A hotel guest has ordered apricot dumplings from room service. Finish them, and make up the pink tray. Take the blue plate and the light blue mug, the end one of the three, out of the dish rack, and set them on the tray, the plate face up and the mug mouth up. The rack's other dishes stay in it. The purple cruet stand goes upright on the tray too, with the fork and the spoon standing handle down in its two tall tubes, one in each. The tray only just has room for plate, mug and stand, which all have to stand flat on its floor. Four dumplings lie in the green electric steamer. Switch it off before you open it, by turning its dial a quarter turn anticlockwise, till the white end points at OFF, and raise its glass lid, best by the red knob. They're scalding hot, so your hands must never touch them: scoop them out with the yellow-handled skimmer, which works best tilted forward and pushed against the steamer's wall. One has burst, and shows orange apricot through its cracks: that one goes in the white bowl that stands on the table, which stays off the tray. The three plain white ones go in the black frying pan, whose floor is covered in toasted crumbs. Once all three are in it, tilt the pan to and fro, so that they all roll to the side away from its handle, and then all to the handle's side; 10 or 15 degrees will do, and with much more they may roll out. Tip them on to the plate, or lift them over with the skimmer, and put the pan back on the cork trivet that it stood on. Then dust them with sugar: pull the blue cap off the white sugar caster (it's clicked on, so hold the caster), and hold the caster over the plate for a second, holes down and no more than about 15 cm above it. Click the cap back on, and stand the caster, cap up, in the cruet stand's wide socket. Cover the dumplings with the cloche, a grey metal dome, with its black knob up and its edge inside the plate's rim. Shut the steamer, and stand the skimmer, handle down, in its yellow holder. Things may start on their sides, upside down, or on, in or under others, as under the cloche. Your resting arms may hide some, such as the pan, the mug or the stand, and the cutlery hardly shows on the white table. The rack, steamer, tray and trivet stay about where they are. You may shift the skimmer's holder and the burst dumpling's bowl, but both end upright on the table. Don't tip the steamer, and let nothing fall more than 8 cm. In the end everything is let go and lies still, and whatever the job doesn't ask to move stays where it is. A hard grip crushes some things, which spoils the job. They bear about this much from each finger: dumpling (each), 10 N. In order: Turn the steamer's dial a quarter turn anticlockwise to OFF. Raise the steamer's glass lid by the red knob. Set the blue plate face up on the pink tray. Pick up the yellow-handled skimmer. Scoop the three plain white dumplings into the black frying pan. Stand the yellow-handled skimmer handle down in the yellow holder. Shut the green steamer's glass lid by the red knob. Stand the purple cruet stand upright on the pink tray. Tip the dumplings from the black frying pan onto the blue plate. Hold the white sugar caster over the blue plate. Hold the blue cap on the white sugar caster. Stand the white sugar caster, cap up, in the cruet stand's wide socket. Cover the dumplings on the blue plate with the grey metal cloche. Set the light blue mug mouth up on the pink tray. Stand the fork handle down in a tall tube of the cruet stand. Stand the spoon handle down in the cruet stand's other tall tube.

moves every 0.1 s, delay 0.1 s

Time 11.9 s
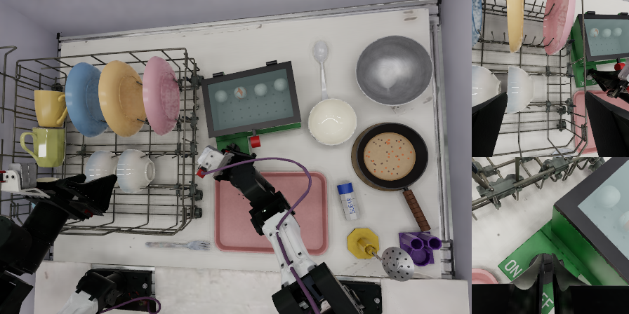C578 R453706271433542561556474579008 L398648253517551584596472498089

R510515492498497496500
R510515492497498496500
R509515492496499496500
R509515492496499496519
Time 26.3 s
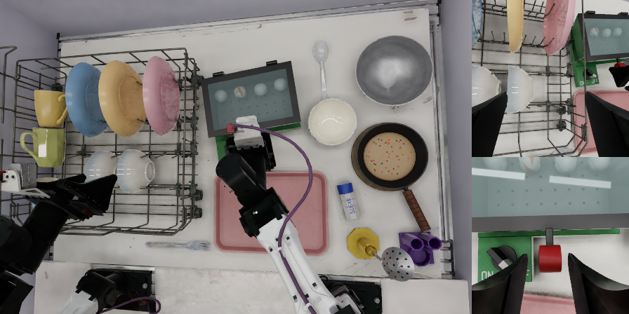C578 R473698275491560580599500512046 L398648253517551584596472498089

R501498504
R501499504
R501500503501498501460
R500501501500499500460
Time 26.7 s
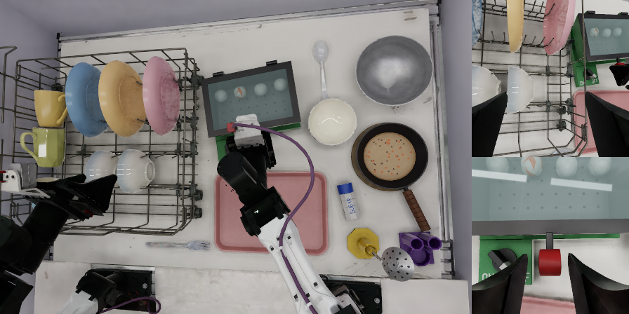C578 R474697276489558581599501513034 L398648253517551584596472498089

R500502499500499500467
R499502499499500500479
R499502499499499501479
R499502498499499501479
R500491497500499500490
R503481495501500499490
R502459499504499499490
R500438503507499499490
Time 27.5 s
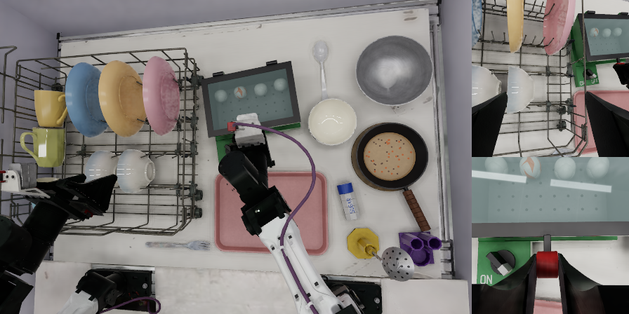C578 R474696277489558581599500513022 L398648253517551584596472498089

R498422513510498500490
R497416522512498500490
R495417534514498501490
R492419543516498502490
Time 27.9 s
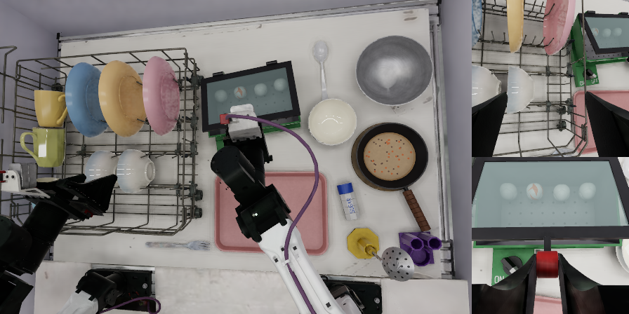C578 R473677281489553584599500513022 L398648253517551584596472498089

R490428553517498502490
R490442555514498501490
R490459550511498501490
R491470546509498501490
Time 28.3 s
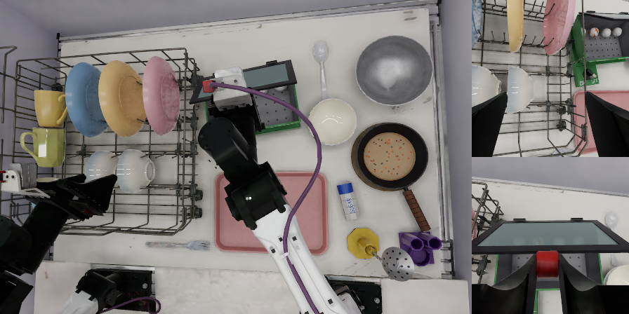C578 R471658297488539591599500513022 L398648253517551584596472498089

R491476541507498501490
R493484528505498501490
R492489530505499501490
R493492532505499501490
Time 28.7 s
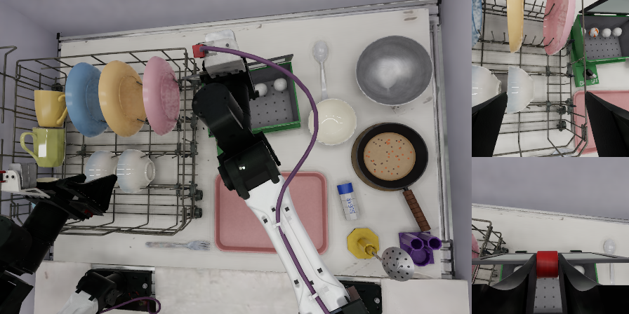C578 R470651310488532594599500513022 L398648253517551584596472498089

R492491539506499501490
R492495538506499501490
R493500535505499501490
R494502528503499501490
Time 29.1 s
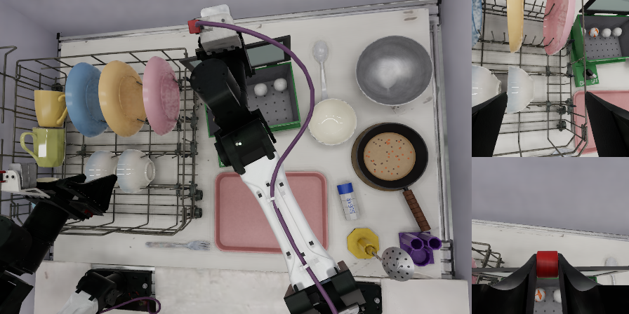C578 R468649322487526596599500513022 L398648253517551584596472498089

R494503523502500501490
R495504515
R496505511
R497504506
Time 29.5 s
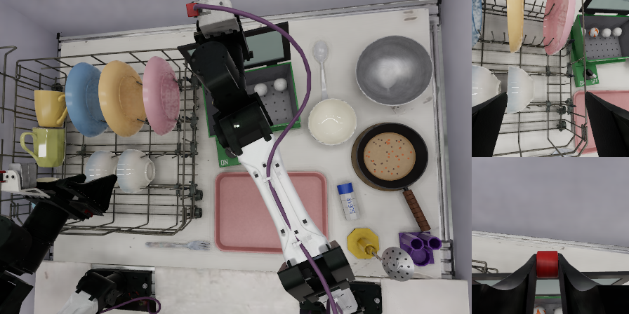C578 R467649329487523596599500513022 L398648253517551584596472498089

R497504502
R497503500
R498504499
R498503499499500501525
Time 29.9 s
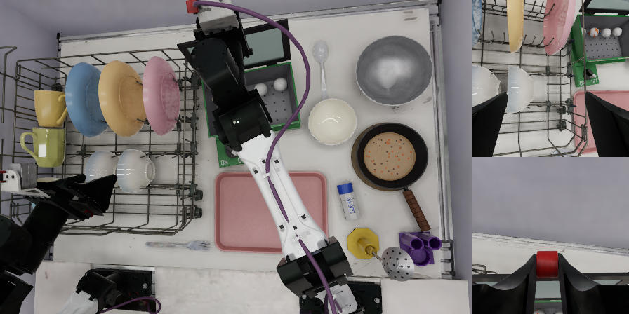C578 R467649330487523597599500513022 L398648253517551584596472498089

R498504499499500501525
R498504499499500501524
R498504499
R499503499
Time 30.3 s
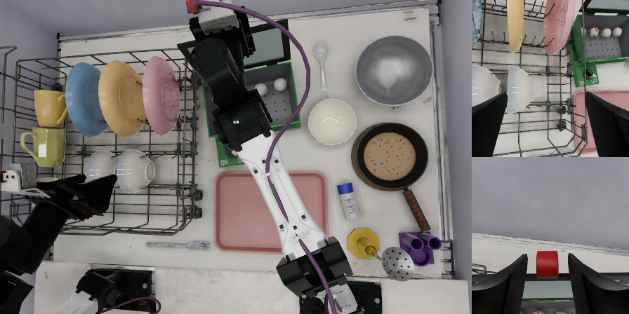C578 R467649330487523597599500513046 L398648253517551584596472498089

R499503499
R500503499
R502500489
R504497480
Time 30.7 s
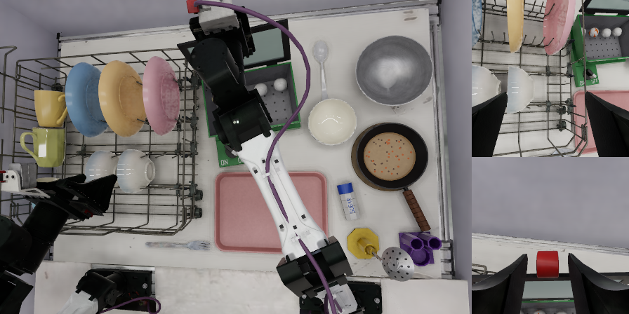C578 R467650330487523596599501513046 L398648253517551584596472498089

R504495479
R503477475504500502500
R502476474504500501500
R501477474504500501500
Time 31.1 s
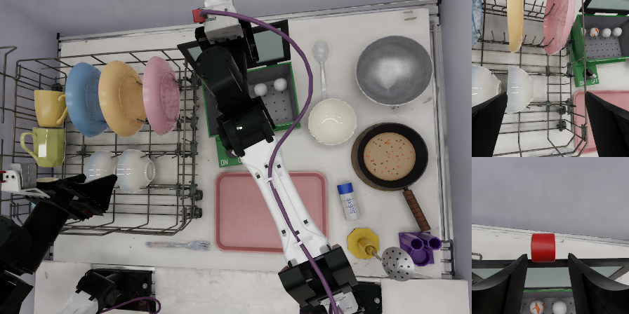C578 R469654326487527595599500513046 L398648253517551584596472498089

R499475477504500501500
R500473480505500502500
R501472482506501502500
R502474483505501502500
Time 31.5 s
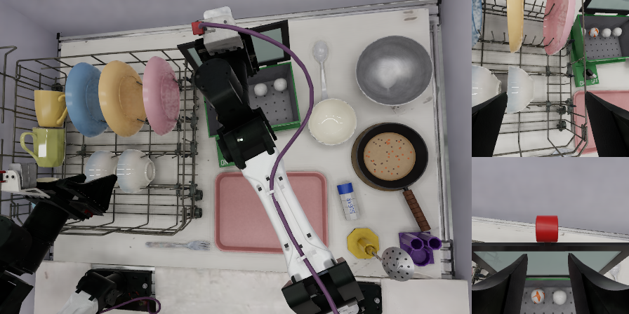C578 R469654320487529595599500514046 L398648253517551584596472498089

R501474484506501502500
R501474484506500502500
R501475485505501502500
R500475489506501502500
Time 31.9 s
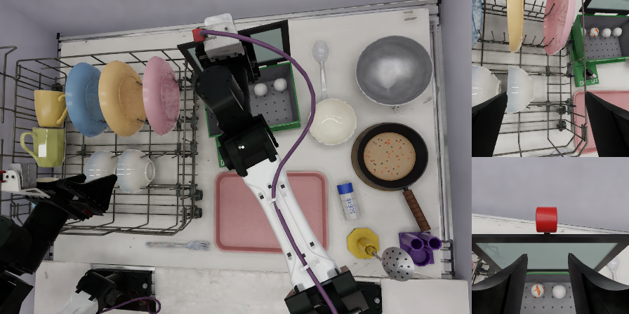C578 R469653317487529595599500514046 L398648253517551584596472498089

R500475491506501502500
R500477492506501502500
R501477492505501502500
R500477492505501502500
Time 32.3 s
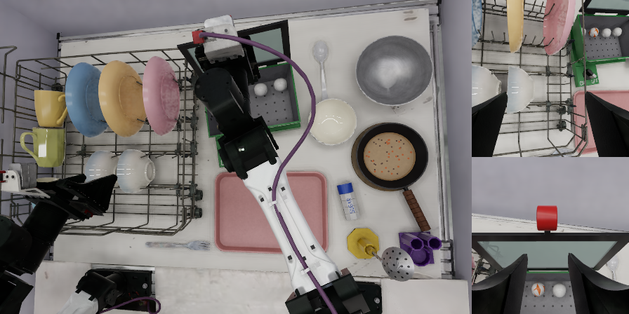C578 R469653317487528595599500514046 L398648253517551584596472498089

R500477493505500502500
R500483496504500502500
R501494499
R500505501
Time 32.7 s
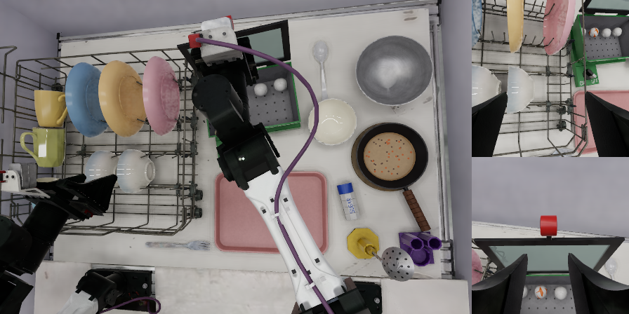C578 R469644315486522597599502514046 L398648253517551584596472498089

R500510502
R500509502
R500507502
R500506502
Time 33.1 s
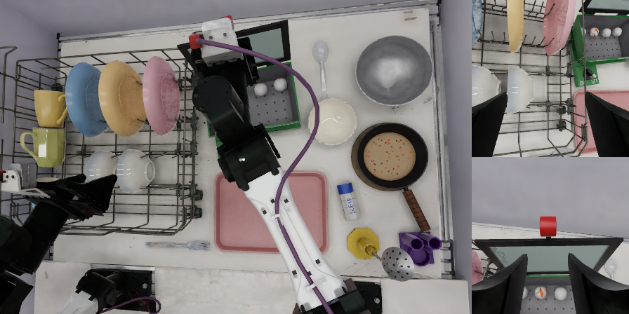C578 R469645315486522597599501514046 L398648253517551584596472498089

R499506502
R500506502
R500506502
R500506502
R507509490495500498500 L501495510497503496460
R515512478491499497500 L502489521493506493460
R523509466489499497500 L500482532491508489460
R528497458491499498500 L500476536491510487475
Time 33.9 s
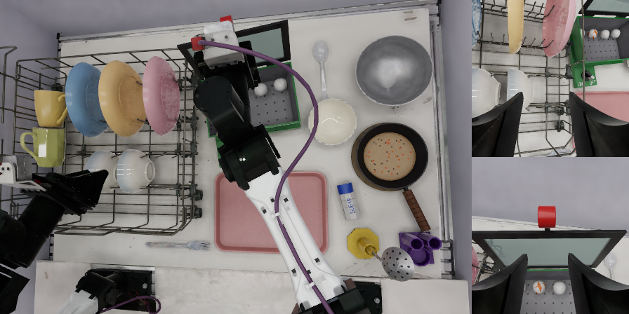C578 R471653311487531594599499514046 L397645260519554582594467500046

R532480456494500500500 L502479532491512486480
R525476467 L506483517493511489492
R524481468497500501500 L500488515495511489500
R524491466495500500500 L491492515495510488500
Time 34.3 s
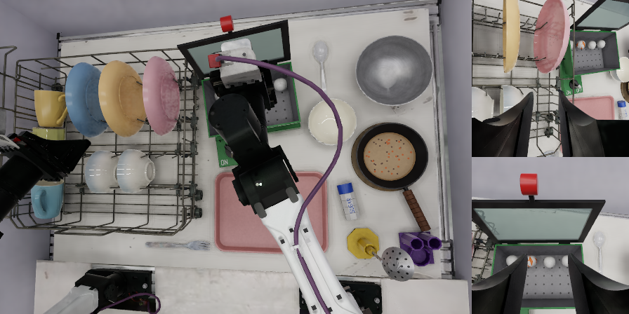C578 R478647301488534593599500513046 L395641271529557577590456498027

R528498460492500499500 L482490523495508486500
R524495466494500499500 L485492519496507489500
R524489465495499500500 L488494516497509487500
R525490464494499500500 L486493514497510485500
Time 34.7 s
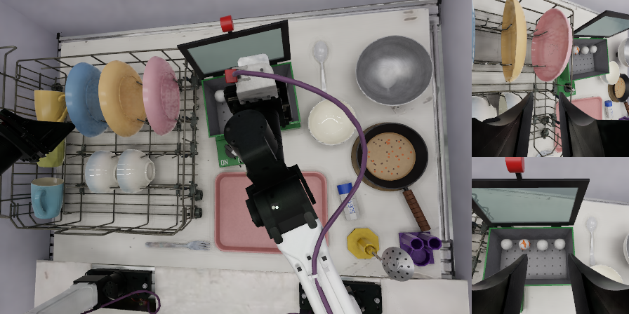C578 R484647293489540591599499513046 L387640279535557574585447500027

R529494458492499499500 L480490519498511482500
R523496466494499499500 L483492515499509486500
R522496464494499499500 L487495512498510485500
R523497463493499499500 L489494511499511484500
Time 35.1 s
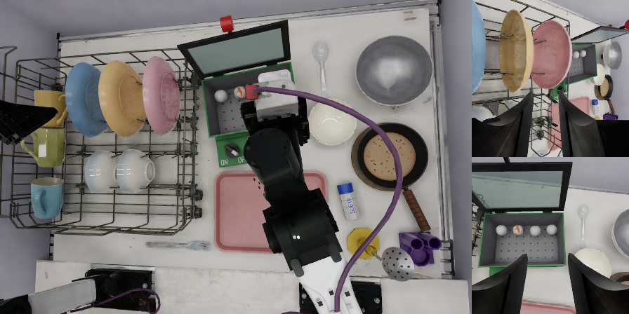C578 R492644283489544589599500512046 L377640287546553571576435500027

R527499458491499499500 L483489517500512481500
R531495454492499499500 L477497519501510482500
R531493452492498499500 L479505517502511483500
R529495453492498498500 L485507514503511485500
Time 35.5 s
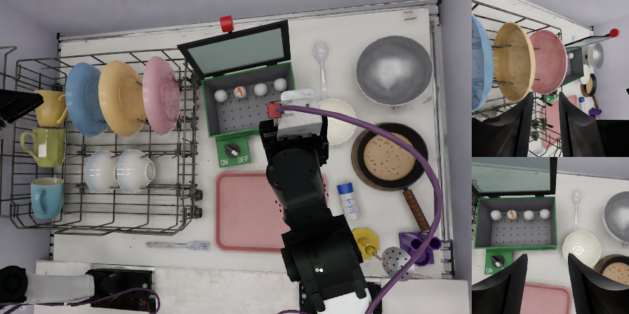C578 R500642272490550586599501511046 L368641295556546569565424497027

R527496456492497498500 L489512509504509487500
R525497458493497497500 L489519505503507489500
R524495460494497498500 L490526500502506491500
R518494467496497498500 L493525499501505492500
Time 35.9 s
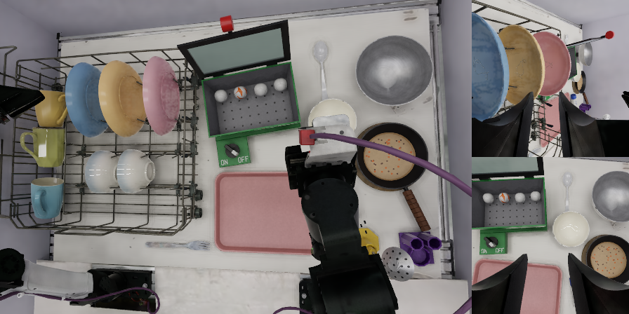C578 R508640263491555583600502509046 L363647298563541567558419495027

R516492472497497498500 L494526500501505493500
R514491477498498498500 L496524500502505494500
R514489479 L496522500503504495500
R512485481 L497519499503504495500
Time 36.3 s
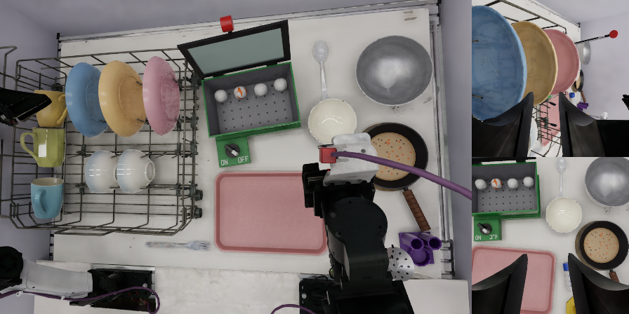C578 R514641255493559580600501508046 L360655298565538565553416496027

R509484483502498499500 L497516499503504496500
R507484485502498499500 L498512499503504496500
R506486487 L499511499503504496500
R506487488 L500512498502504496500
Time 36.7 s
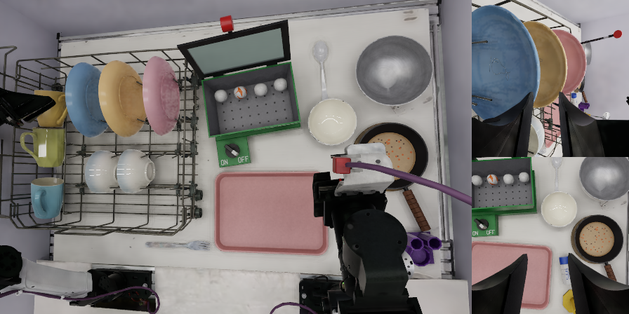C578 R517639252493560580600502507046 L359659298566537566552415495027

R506487488 L500512497501504496500
R505486488503498499500 L500512497501503496500
R504486489503498499500 L500510497501503496500
R502487492503498499500 L501508497501503496500
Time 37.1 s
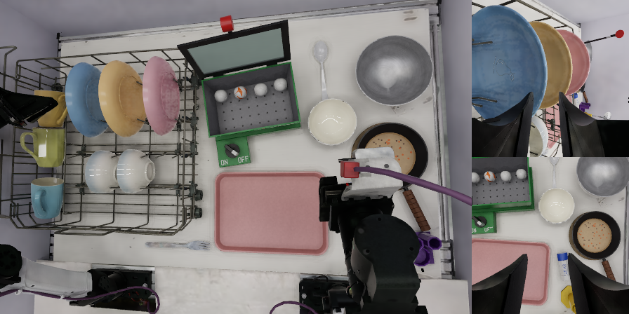C578 R519638250494560580600502506046 L358663299566536566552415495027

R501488493503498499500 L502503497501503496500
R500489494503498499500 L503502496501504496500
R500489495503498499500 L503503496500504496500
R500489495503498499500 L503503496500503496500
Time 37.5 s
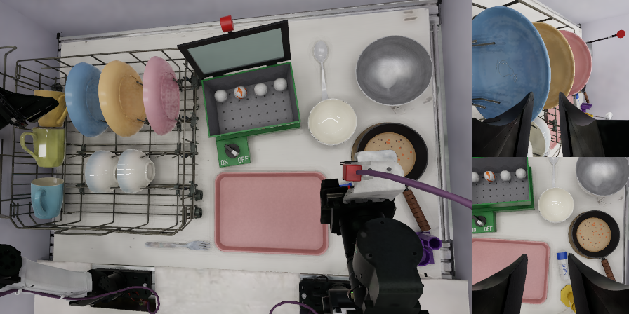C578 R519638250494560580600501507046 L358662299567535566551414493027

R500489495503498499500 L502504496500503497500
R500493497 L502502496
R500497498 L501500498
R501501500
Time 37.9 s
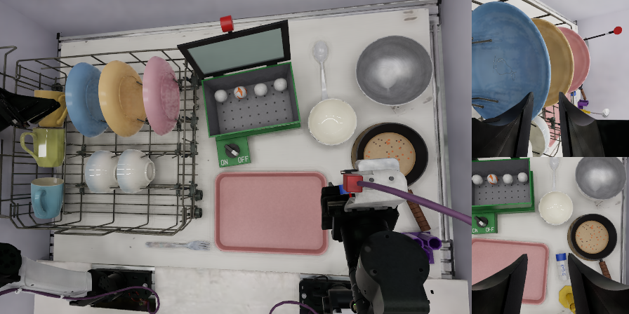C578 R519635249493558581600500508046 L358663298569533564549413492027

R501502501
R500502502
R500501502
R499501502
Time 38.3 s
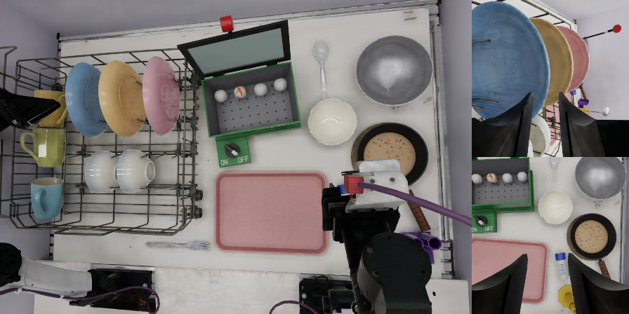C578 R519635248493558581600500508046 L359663298569533564549413491027

R499501502
hold
hold
hold
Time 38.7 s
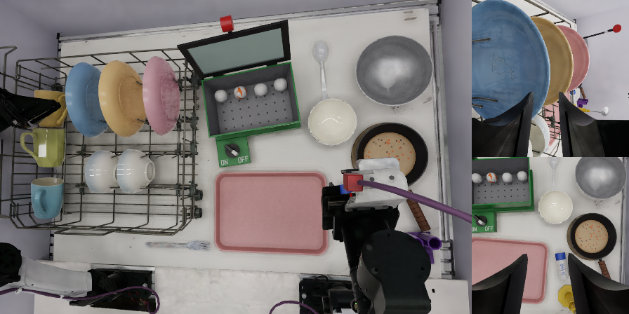C578 R519635249493558581600500508046 L359663298570533564549413492027

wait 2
L503500508501498501500
L507500515502497501500
L513503518502497501500
L517506518501497501500
L520507516
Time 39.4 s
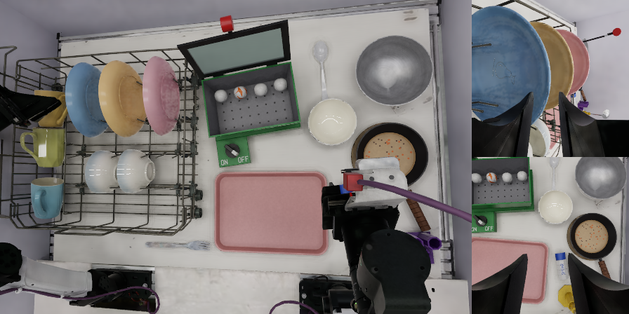C578 R519635249493558581600500508046 L360664300569532565549413492027

L517505514
L512503512
L509501510501498501500
L506500508
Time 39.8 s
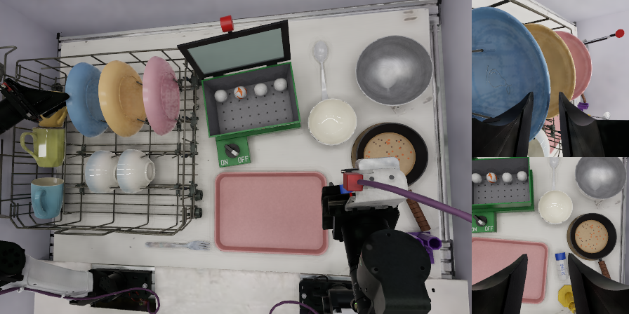C578 R519635249493558581600500508046 L365666303569532565548413492027

L504499506
L503500505
L503500505
L503500505
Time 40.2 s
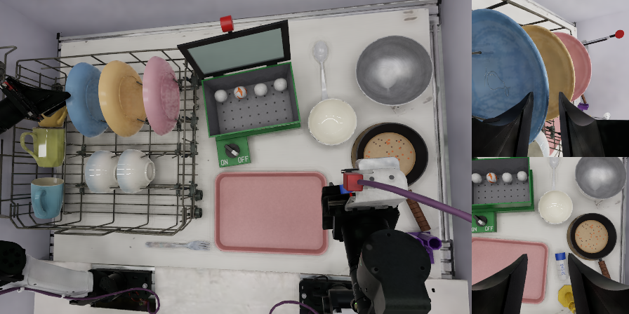C578 R519635249493558581600500508046 L365666303569532565548413492027

L503500504
L502500502500498500474
L501500501500499500474
L500499500500499500485
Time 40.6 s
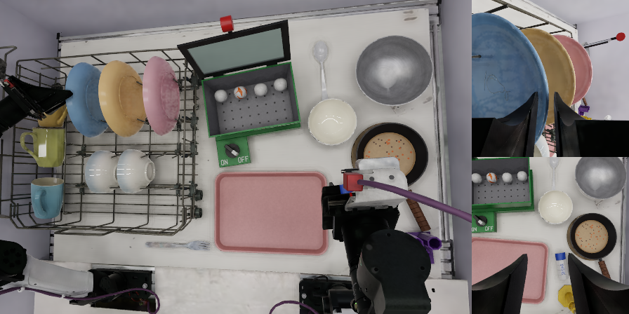C578 R519635249493558581600500508046 L366666305568532566549413491004

hold
L499500498
L499500498
L500494495496499499498
L502489492493499498498
L502475492493499498498
L502461493494499498498
L502450493495500498497
